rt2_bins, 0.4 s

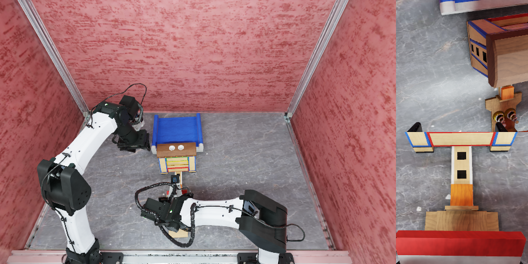R 202 16 80, 65 3 -76, 5 -100 0, 78. L 368 163 183, 9 -21 -97, -5 -98 20, 61. Camera -126 -62 893, 64 0 -77, 0 -100 0

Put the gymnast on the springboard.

0 134 128 119 126 158 128 56 163 159 119 144 110 120 91
